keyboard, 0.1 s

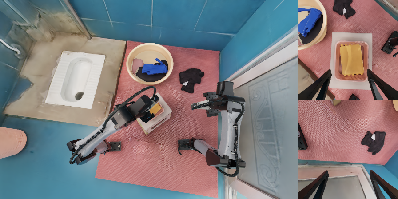R 335 722 168, 2 98 20, -12 -20 97, 93. L -16 693 137, 39 87 29, 60 0 -80, 82. Camera 975, -2 96 27, 100 2 0

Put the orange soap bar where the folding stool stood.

R> x1 L> d3 f3 w1 x1
